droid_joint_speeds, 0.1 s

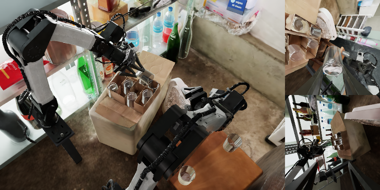R joints -2 111 72 -28 -59 25, 410 -100 242, 23 85 -46, -10 -45 -89, 75. L joints 2 99 54 -12 44 -50, 384 129 212, 41 -68 -61, 43 -44 79, 46. Camera -32 -327 960, 39 40 -83, 72 -69 0

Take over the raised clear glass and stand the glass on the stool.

[0.08, -0.01, -0.54, 1.64, -0.43, 1.20, 0.20, -0.17, 0.10, -0.44, 1.66, 0.44, -0.64, 1.00]
